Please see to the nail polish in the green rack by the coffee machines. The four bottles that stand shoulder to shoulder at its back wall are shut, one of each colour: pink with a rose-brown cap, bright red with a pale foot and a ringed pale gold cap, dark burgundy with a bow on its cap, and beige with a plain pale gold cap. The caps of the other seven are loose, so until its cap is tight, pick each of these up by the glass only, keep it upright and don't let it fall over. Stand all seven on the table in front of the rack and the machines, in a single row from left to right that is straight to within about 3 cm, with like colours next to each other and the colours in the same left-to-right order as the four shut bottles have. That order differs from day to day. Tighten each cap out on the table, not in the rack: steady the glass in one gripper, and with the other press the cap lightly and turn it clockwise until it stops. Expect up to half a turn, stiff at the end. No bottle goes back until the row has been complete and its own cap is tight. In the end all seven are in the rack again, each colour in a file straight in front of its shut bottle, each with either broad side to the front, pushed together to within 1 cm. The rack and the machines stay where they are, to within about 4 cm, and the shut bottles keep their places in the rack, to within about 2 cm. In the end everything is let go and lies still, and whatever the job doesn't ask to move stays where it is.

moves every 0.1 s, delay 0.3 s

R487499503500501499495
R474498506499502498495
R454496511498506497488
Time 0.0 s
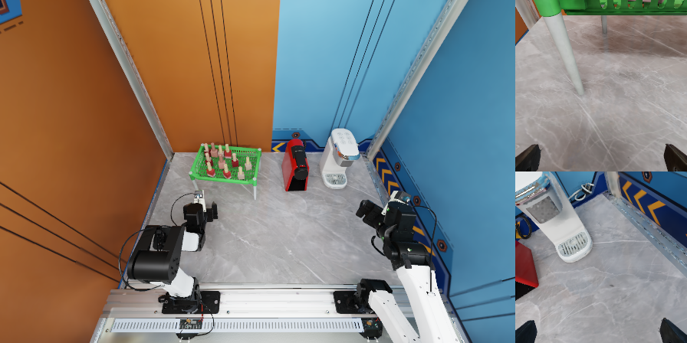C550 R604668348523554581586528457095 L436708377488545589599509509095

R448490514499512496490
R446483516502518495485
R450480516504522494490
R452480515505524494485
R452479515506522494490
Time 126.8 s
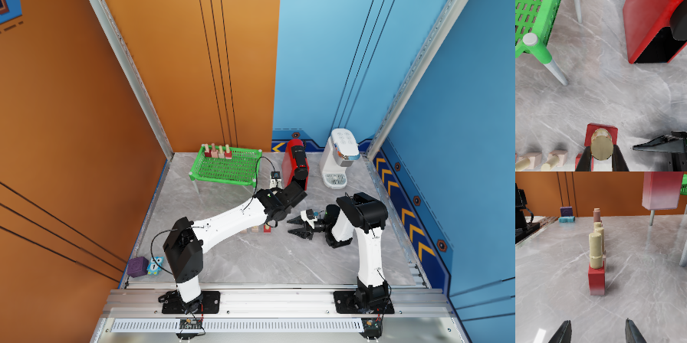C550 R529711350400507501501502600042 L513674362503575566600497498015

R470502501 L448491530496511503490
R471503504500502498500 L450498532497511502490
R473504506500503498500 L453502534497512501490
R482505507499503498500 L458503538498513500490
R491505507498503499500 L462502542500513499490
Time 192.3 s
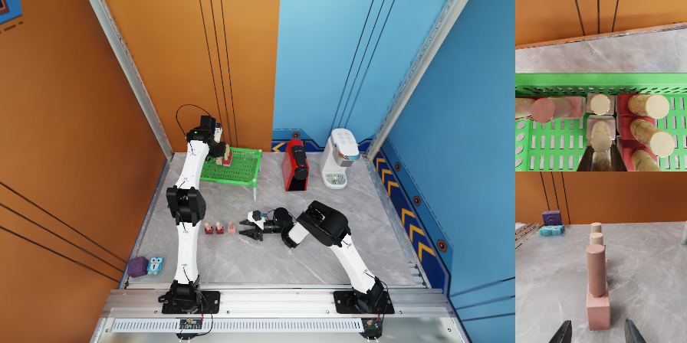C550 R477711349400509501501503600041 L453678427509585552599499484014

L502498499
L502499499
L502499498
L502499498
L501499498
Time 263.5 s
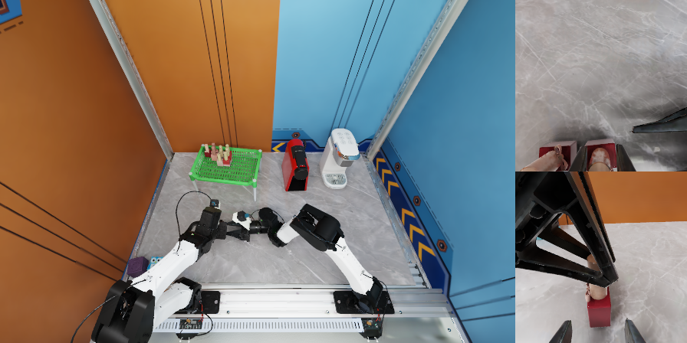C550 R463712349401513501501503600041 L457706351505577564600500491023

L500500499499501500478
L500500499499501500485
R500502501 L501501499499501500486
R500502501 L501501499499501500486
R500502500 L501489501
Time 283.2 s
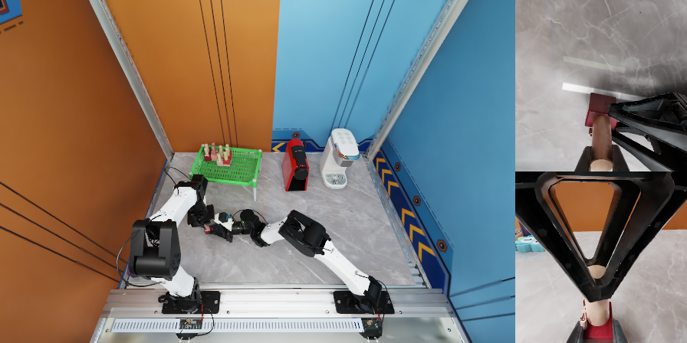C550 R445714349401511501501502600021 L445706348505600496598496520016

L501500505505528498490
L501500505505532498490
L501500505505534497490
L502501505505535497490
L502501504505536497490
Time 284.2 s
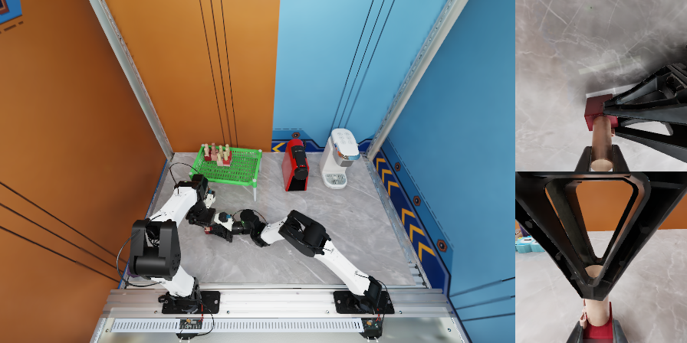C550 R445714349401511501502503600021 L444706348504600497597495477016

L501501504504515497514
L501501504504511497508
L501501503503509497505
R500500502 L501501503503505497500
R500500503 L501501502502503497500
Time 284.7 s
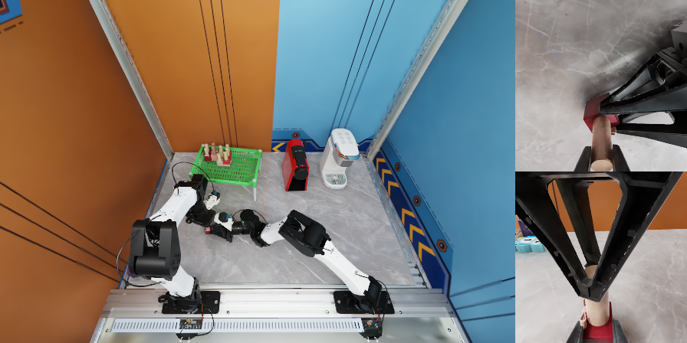C550 R445714349401511500501503600022 L444706348504600497589495454021

R500500503
R500500503
R500500503500502499521 L501498501500486496500
R500500503500502499521 L502498500498473493500
R500500502500501499518 L502497500496462493500
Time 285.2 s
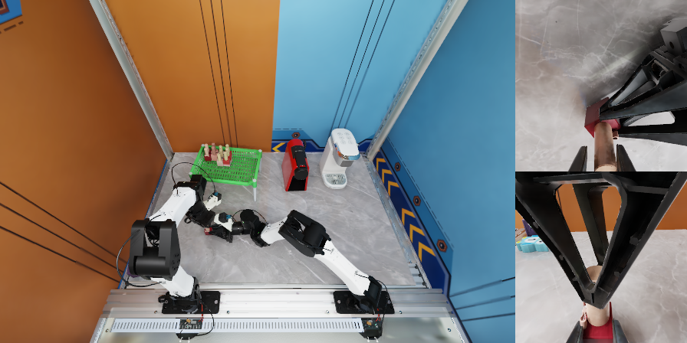C550 R445714348401511499500503600022 L444706348507600497585493448023

R500498502 L505497499495458493500
R507496502 L506499499510467494500
R514494502 L505500501526477497500
R520492501 L504499503539485501500
R524490502 L503494517547490503500
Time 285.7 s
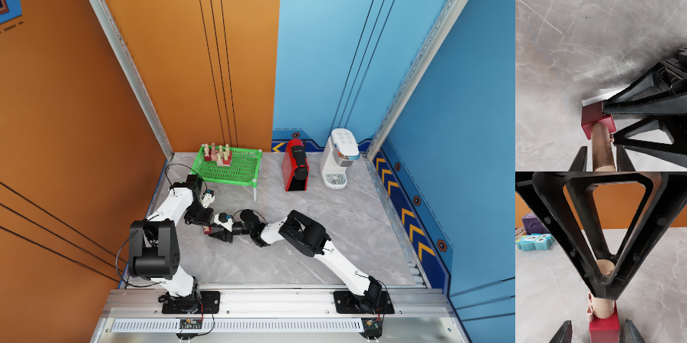C550 R445714348401512499500503600041 L444706350512599499595488473023

R516489502 L502492526543492504500
R509489501 L501491528537493503500
R503488498502499503500 L500488528526495502500
R502488497502498503500 L500487523517496501500
R501488497502498503500 L500487519510497500500
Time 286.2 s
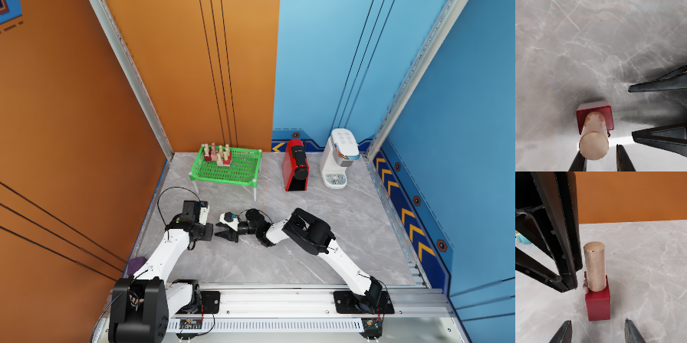C550 R451715349401515502502504600041 L445710344509592538599496487023

R501488497501498503500 L502490513507497499500
R501488498501499503500 L502493509504498499500
R500489499501499503500 L502494507503498499500
R500490500501499503500 L502496506
R499494500 L501496504
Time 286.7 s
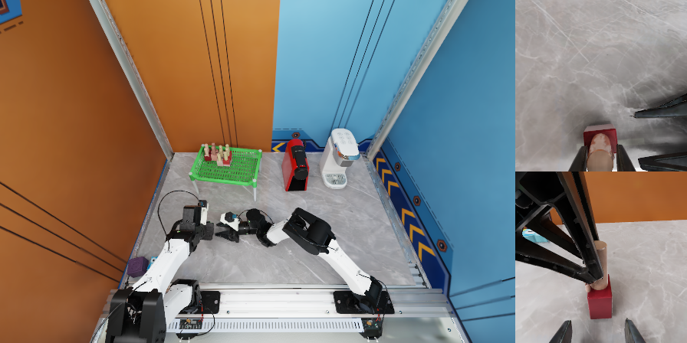C550 R452715349401515501502504600041 L444709349506583555600500490023

L501497503
L500498502
L500498502
L500498502
L500499502501500500478
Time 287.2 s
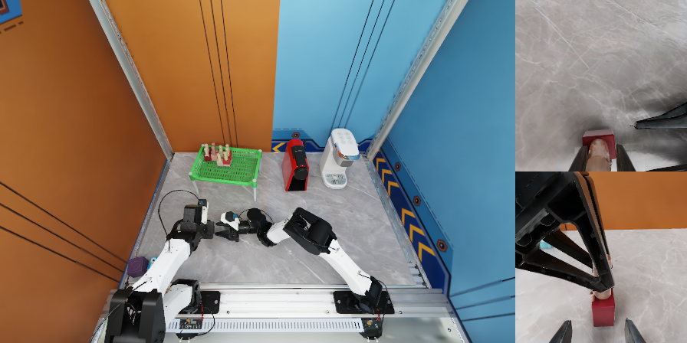C550 R451712348401512500500502600041 L445708350505582557600499492023

L500499501500500500478
L500500500500500500485
L500500500500501500485
L500500500500500500485
L500488502
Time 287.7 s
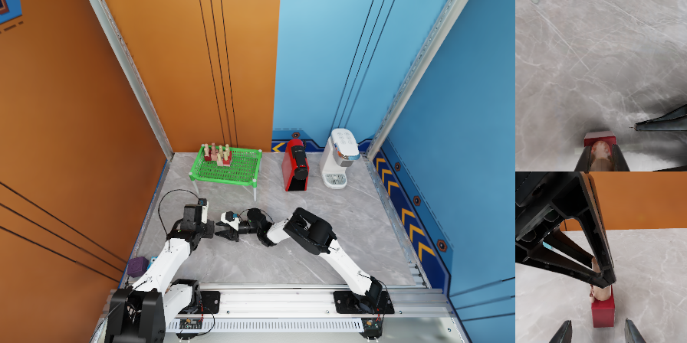C550 R451712348401512500501503600041 L445707351505582557600499492016

L500476504
L499455507
L498443508499501500490
L496438507497502500490
L493441505495503501490
L491450507492504501490
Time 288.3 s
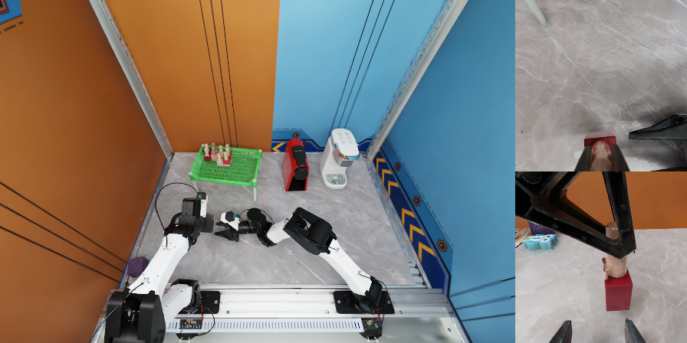C550 R451712348401512500501503600041 L445700354505580559600499492016

R501502500 L492455509491505501490
R509496501500504497509 L492467523491506500490
R518490501500507495509 L492477535492506500490
R529481501499511492517 L492494547492506500490
R535473503500514491513 L492504553493505500490
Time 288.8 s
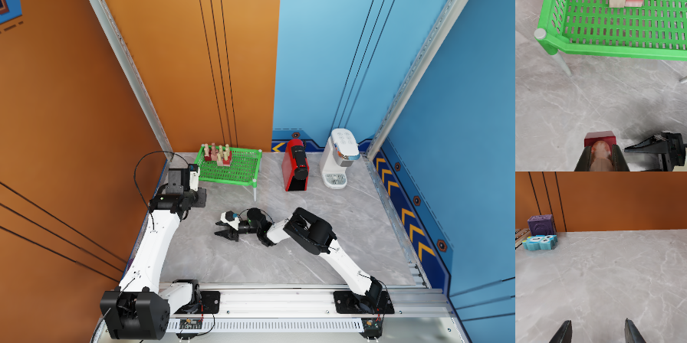C550 R451711348401512500501503600043 L442668365505578563600500491016

R539472505500516490519 L493507555495505499490
R541478505499516489513 L493505556497504499490
R542486505498517487519 L493503554499504499490
R543491505497517486513 L493503553499503499490
R539495504497516486516 L493505550498503499490
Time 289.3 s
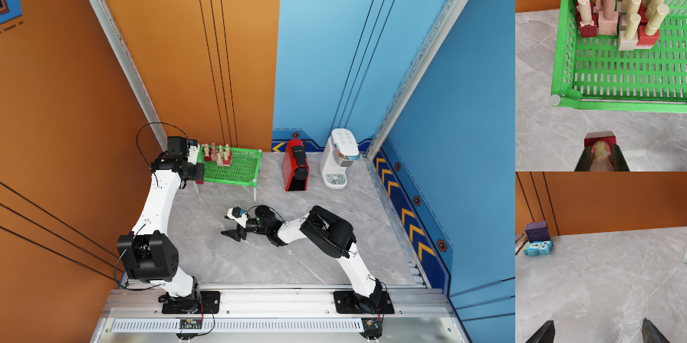C550 R461701348402517510511503599067 L438664386507581558599500488016

R536498503497515486509 L494507549497502499490
R525507503497510488505 L495509540496502499490
R517516501497507490500 L495511531495502499490
R511522500498504492500 L497512513494502499490
R509522499498502493500 L498511500494502499490
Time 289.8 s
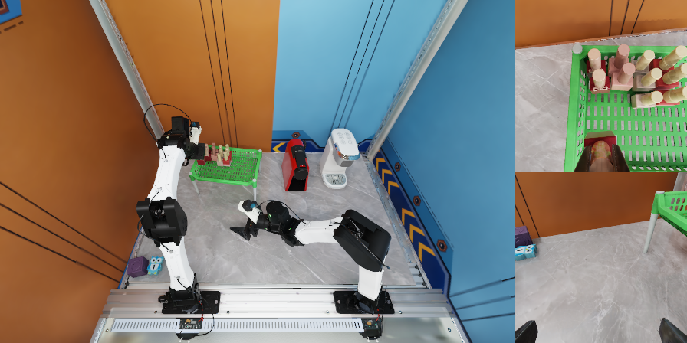C550 R475687349408526529531502595094 L436663415508579560599501486016

R507517499499501495500 L498511491494501499490
R506515499499501495500 L498508492495501499490
R505512499500501496500 L498506494497501499490
R503509499 L498506495497501499490
R501504499 L498505496
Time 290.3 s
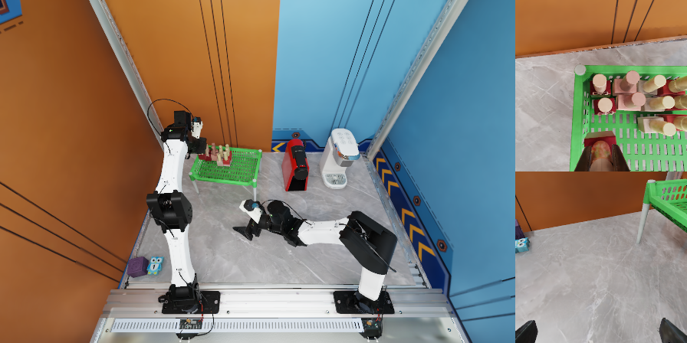C550 R478689350411532532534502594094 L435665422508580559599501486016

L499504497
L501504498
L501503499
L501503499
L501502500
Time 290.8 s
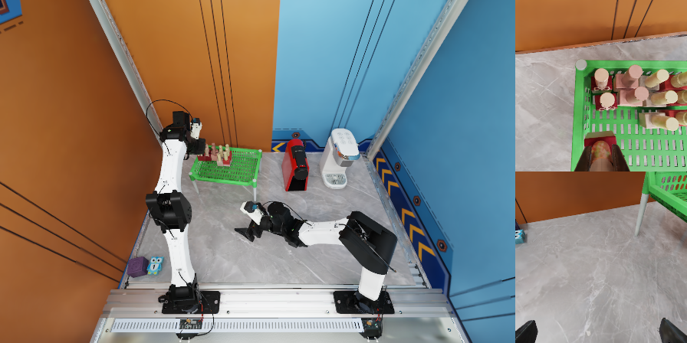C550 R479691350412534533535501594094 L434665421508581557599500485016

hold
L500497501
L500497501
L500497501
L500497501
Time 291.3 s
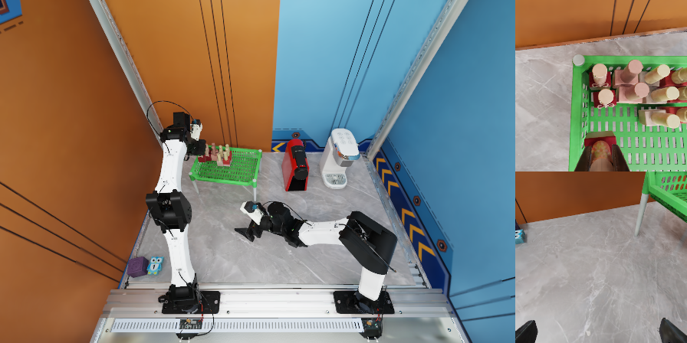C550 R479691350412534533535501594094 L435667420509582556599499485016

L500497501
L500497501
L500497501
L500497501
L500498501
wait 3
L501505505501502500490
L503510510501503500490
L504517515501504499490
L505524519501505499490
L505526519500505499490
L505522518500504500490
L505518516
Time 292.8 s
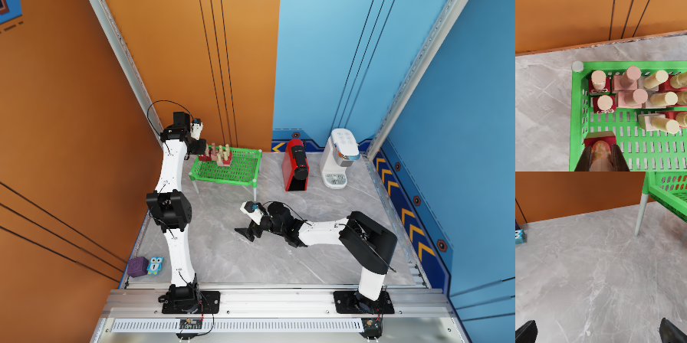C550 R479691350412534533535501594094 L435666422510581557599500483016

L505513515
L504511510
L503511507
L503511505
L503513504
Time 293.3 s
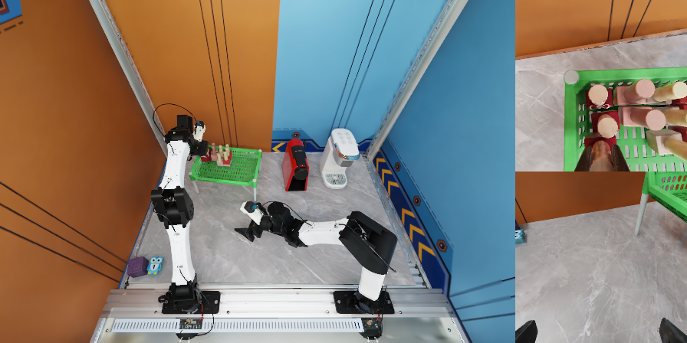C550 R479691350412534533535501594094 L435674427512582557598499481016

L503512502
L503510502
L503508501
L503506501
L503505501
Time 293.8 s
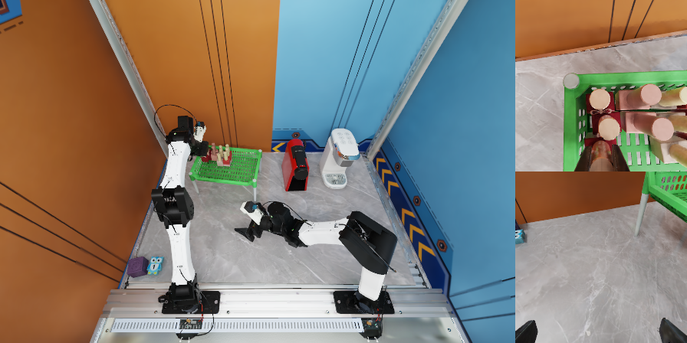C550 R479691350412534533535501594094 L435675429512581557598499481016

L503504501
L503503500
L503502500
L503499500
L503498500
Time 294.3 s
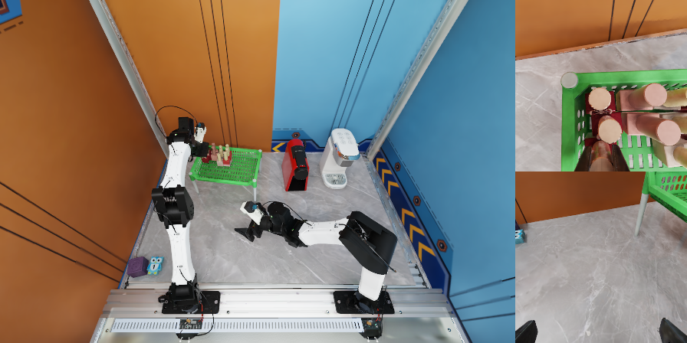C550 R479691350412534533535501594094 L435677429512581557598499480016

L502498500
L502498500
L502498500
L502498500
L502498500
L502498500
L502498500
L502498500
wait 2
L498498500
L497498500
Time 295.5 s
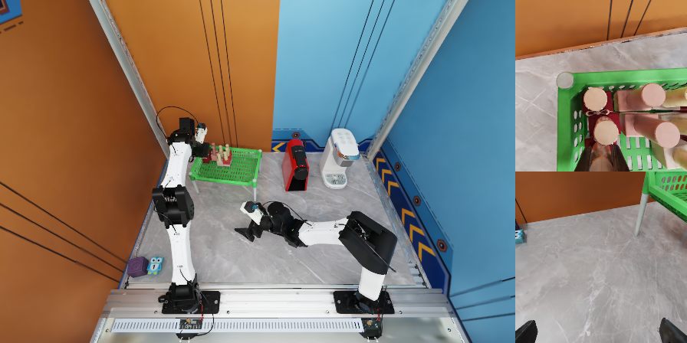C550 R479691350412534533535501594094 L436678429512582557598499479016

L497498500
L497499500
L497499500
L497499500
L498499500
L499500500
L499502500
L499502500501499500514
L499502500501499500508
L500502500501500500506
hold
L500501497
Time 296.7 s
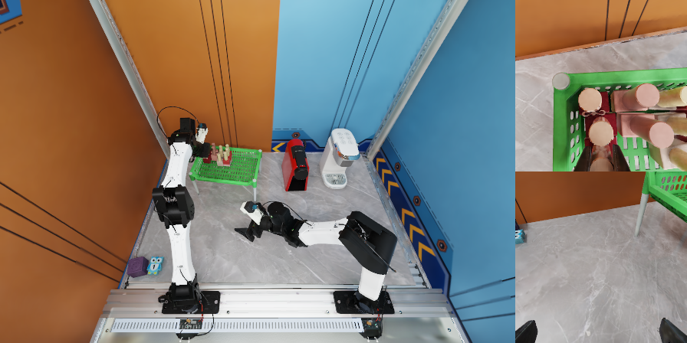C550 R479691350412534533535501594094 L437678429513581557598499479021

L500500497
L500499498
L498491493
L497484487
L496474478
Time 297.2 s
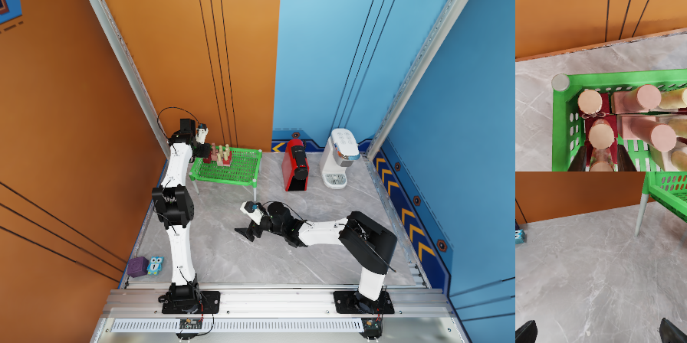C550 R479691350412534533535501594094 L437678429513581558598499479024

L494469472
L495473462496499500500
L497481455495498500500
L515498459492497501500
L531509469491495501500
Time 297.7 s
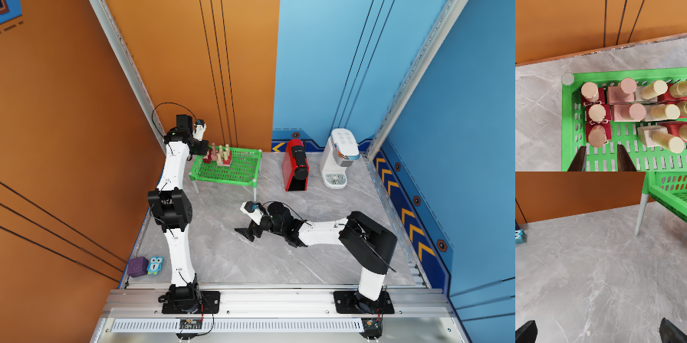C550 R479691350412534533535501594094 L437668424513579561598500479024

L537516482491494502500
L538522487490494502500
L518519491492494502500
L500514494494493502500
L489512496495494502500
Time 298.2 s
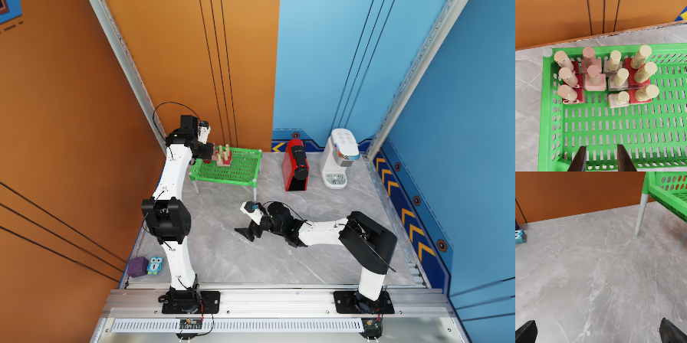C550 R479691350412534533535501594094 L447663412512581557598499479024

L490510497496495502500
L491509497496496502500
L491509497496496502500
L493508497497497501500
L495507498497498501500
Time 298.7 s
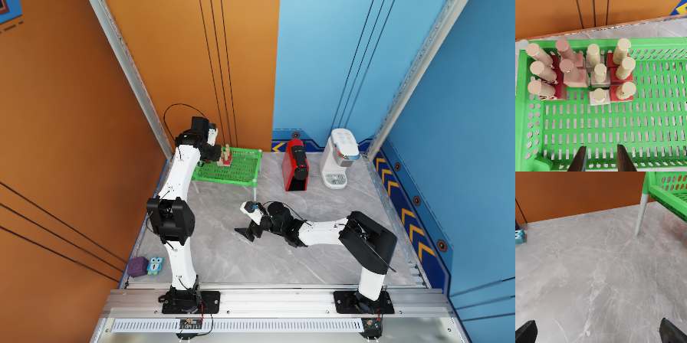C550 R479691350412534533535501594094 L452665411511582555598499482024

L498506499
L500503500
L501502501
L501502502
L501501502
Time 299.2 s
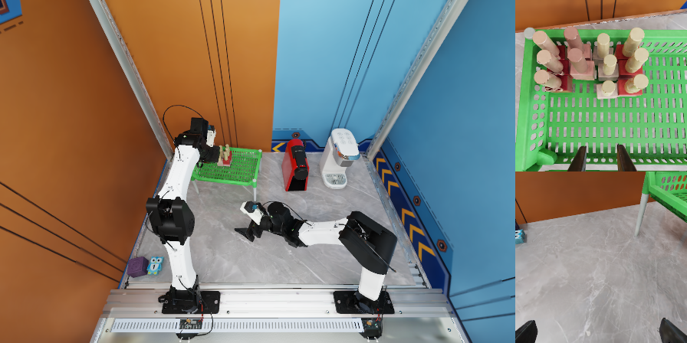C550 R479691350412534533535501594094 L450667409508584553599500485024

L501501502
L501501502
L501501502
L501501502
L501501502
L501502501
L500503501
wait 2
